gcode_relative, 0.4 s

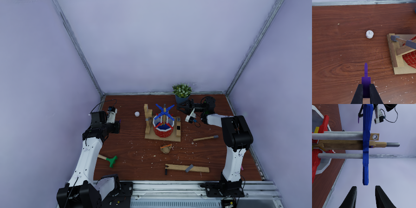R 427 -75 219, 7 100 0, 0 0 100, 31. L 314 308 194, 66 -18 -73, -16 -98 9, 13. Camera -104 50 895, 64 3 -77, 1 -100 -3

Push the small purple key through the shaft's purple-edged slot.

T1 G91 G1 X0.0 Y0.0 Z0.0 A0.0 B0.0 C-0.4 S31.1
T2 G91 G1 X3.0 Y-34.7 Z29.5 A-0.9 B0.9 C-5.8 S0.0
